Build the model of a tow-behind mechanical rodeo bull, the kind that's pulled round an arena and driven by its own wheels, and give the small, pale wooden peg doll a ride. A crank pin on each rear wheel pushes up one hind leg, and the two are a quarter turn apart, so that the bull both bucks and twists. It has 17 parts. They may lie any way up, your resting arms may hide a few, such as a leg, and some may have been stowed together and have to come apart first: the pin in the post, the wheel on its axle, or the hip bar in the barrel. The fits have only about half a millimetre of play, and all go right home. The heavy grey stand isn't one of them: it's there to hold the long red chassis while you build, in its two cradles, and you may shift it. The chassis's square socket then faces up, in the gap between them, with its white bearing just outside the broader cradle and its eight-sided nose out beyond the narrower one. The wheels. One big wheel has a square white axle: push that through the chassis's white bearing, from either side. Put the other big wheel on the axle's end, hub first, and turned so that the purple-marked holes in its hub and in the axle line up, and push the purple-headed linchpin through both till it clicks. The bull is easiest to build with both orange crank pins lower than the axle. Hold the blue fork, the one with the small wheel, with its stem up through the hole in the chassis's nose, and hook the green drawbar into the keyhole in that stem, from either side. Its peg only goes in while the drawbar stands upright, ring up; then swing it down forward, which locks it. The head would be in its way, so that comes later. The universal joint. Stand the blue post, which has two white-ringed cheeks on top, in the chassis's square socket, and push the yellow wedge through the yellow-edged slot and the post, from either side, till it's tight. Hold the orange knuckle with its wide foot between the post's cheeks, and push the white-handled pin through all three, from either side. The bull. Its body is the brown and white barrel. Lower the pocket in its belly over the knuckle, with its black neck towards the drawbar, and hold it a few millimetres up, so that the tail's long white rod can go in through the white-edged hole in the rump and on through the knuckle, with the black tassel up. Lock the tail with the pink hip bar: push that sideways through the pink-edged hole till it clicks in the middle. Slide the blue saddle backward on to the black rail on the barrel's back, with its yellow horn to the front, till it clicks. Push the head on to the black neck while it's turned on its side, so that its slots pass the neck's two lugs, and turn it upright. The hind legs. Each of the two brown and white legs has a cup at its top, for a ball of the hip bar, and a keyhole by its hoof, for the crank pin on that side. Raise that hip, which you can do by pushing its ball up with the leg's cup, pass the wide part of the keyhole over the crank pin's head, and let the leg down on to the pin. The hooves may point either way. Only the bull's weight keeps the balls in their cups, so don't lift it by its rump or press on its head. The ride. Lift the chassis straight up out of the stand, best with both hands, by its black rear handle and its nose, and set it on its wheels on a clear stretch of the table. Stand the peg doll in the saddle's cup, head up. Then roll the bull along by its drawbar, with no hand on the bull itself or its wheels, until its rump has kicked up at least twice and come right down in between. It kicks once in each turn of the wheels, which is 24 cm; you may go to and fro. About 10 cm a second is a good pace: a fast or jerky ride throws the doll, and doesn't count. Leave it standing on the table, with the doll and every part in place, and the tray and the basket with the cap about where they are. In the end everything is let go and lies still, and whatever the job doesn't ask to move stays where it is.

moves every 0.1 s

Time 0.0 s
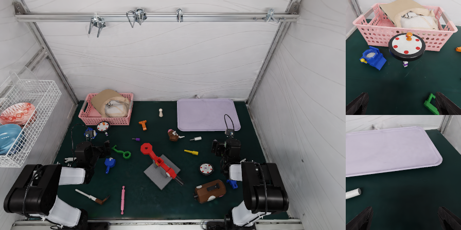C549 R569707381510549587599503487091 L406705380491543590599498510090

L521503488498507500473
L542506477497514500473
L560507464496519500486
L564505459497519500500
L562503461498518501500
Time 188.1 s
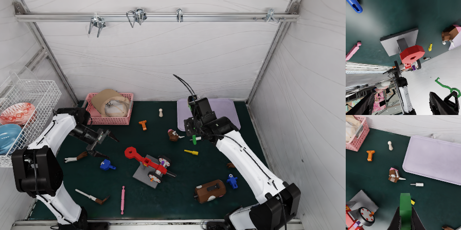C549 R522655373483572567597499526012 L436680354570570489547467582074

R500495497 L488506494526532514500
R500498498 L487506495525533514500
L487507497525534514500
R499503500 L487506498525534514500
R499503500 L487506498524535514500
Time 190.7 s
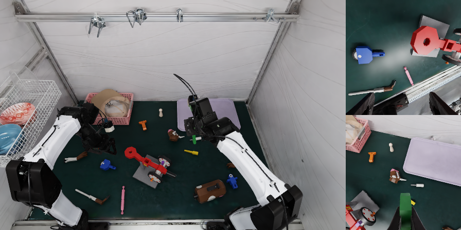C549 R522653372482571568597499526012 L430681350531595492591469472074

L491508494511537512500
L490509493510537513500
L490510492508537513500
L490509492507537513500
L491509493506537513500
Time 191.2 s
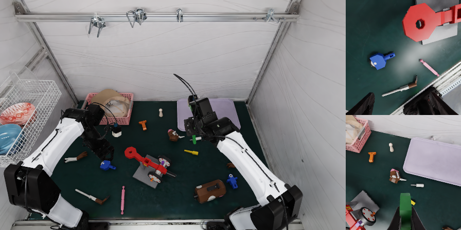C549 R522653372482571568597499526012 L428682349514599496571487431074

L491509493506537514500
L491509493505538514500
L491509494504538514500
L490509495503537514500
L490509495502537515500
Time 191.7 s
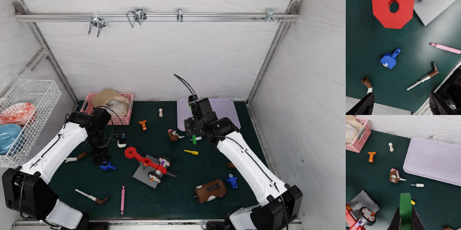C549 R522654372482571568597499526012 L427683347498600502533503406074

L491509495500537516500
L491508495500537516500
L491509496499537516500
L490509495498537517500
L490509496497537518500
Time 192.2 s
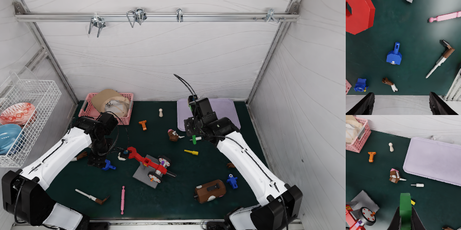C549 R522654372482571568597499526012 L425684345484598508491507401074

L490510497496536518500
L483534516501526512500
L476558534506517506500
L479560534503504501500
L488549532500496498500
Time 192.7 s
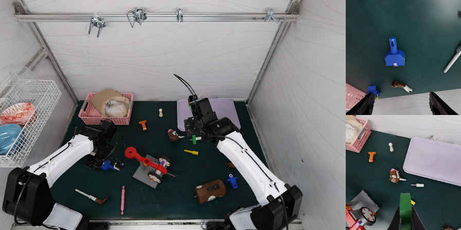C549 R522654372482571568597499526012 L418698350475596514464504407074

L497533525499496498500
L498526515497498500500
L497518508
L497517504
L496516502
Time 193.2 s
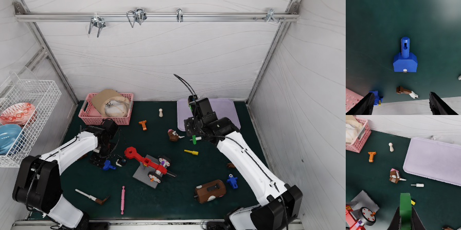C549 R522654372482571568597499526012 L418704356475596514465505406074

L496516499497499500500
L496516495495498501500
L496516491494498501500
L496515490493498501500
L496514490494498501500
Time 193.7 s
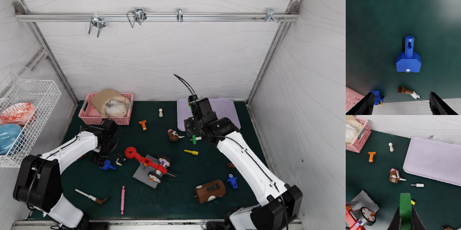C549 R522654372482571568597499526012 L417704358475596515465506406074

L496514490494498501500
L496514490494498501500
L496514490494498501500
L496514490494498501500
L497512492494499501500
L499508495496499500500
L500503497
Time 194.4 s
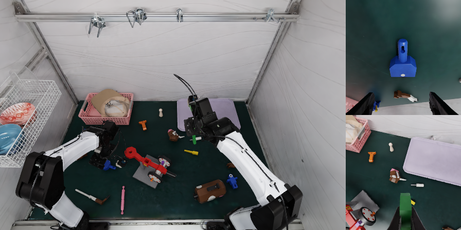C549 R522654372482571568597499526012 L416708356474596510466501406074

L500501497
L500500498
L500500498
hold
hold
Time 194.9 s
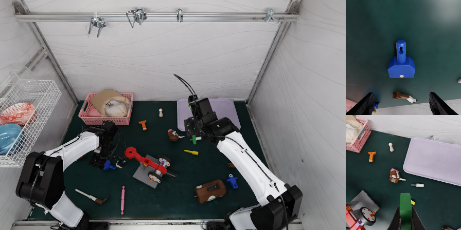C549 R522654372482571568597499526012 L416708355474596509466500406074

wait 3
L502510509504501498500
L503522519507503495500
L499530518506503497500
L496532516505502499500
L497523511503502500500
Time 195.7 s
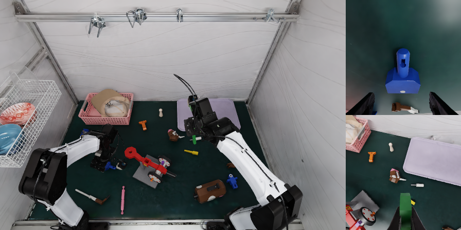C549 R522654372482571568597499526012 L415717356476597510467501406074

L497515506502502500500
L499507506
L499505504501502500500
L500503503
L500503502500501500500
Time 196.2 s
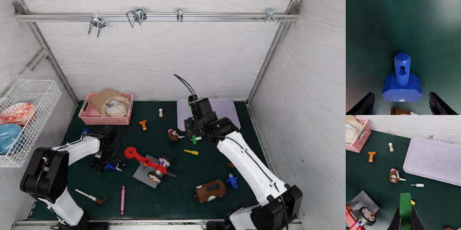C549 R522654372482571568597499526012 L414719357476597510467502406074

L500503502
L500503502
L500503502500502500460
L501503502500502500460
L501503502500502500460
L501503502500501500460
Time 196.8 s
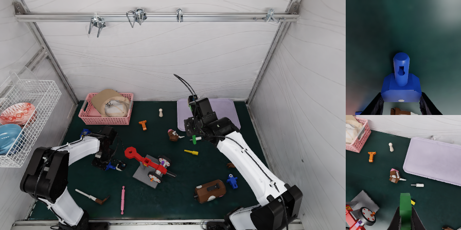C549 R522654372482571568597499526012 L414719356476597510467501406047

L501502502500501500460
L501502502500501500460
L501502502
L501502502
L501502502
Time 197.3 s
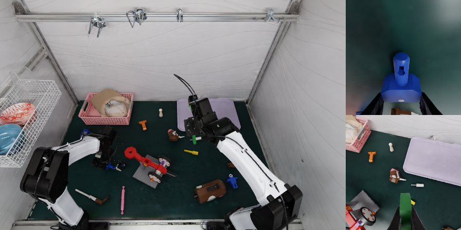C549 R522654372482571568597499526012 L414719357476597510466501406047

L501502501
L501502501
L501502501
L501502501
L501502501
L501502501
L501502501
L501502501
L501502501
L501502501
R474496497505485506490 L499496496498500501490
R447492494511471511490 L498489492495501501490
R427492486515459515490 L503485493495501492490
R418484479519453519490 L509481493494500482490
R422480478519454520490 L512478498496498474490
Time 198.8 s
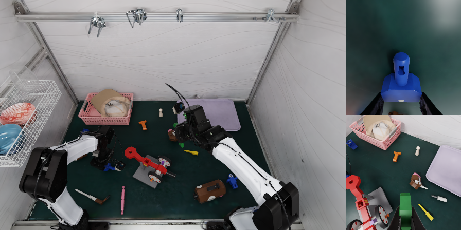C549 R507659369458565563585505552012 L414719355481598505466498406047

R428479479519457519490 L515476501498497469490
R432480479518458518490 L517476503499496468490
R433487478517459517490 L519477504499495468490
R433494478515459516490 L522478504500495468490
R435498476514459516490 L524481504499495468490
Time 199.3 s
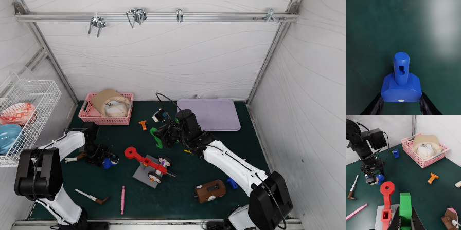C549 R480660363419544539546507588012 L416715356520598501476506403047

R437497474514459516490 L527486504498495468490
R439497473514459516490 L529487505498495467490
R441496472514459516490 L530487507499495467490
R441493474514459517490 L531486510501494467490
R456490483512471514490 L531486511501494467490
